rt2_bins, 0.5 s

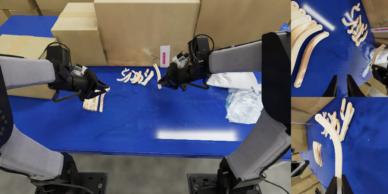R 361 -53 84, 29 70 -66, -6 -67 -74, 8. L 327 172 84, 42 -59 -69, 39 -57 72, 18. Camera -75 3 562, 60 1 -80, 1 -100 -1

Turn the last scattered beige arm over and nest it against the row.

0 116 166 144 189 149 140 255 130 112 140 63 113 141 207
